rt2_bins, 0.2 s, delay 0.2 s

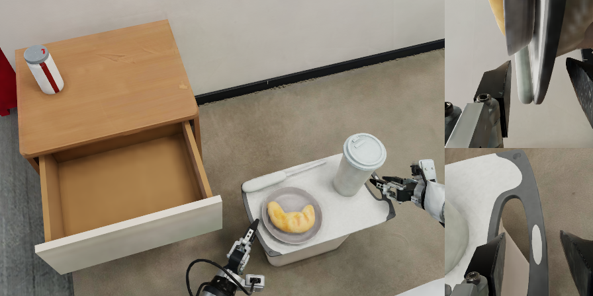R 421 -457 219, 75 15 -65, -2 -97 -26, 40. L 414 -122 213, 66 -75 0, 0 0 -100, 38. Camera 92 77 1134, 51 -18 -84, -34 -94 0

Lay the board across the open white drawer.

0 128 128 128 128 128 127 255 128 127 127 128 128 128 255
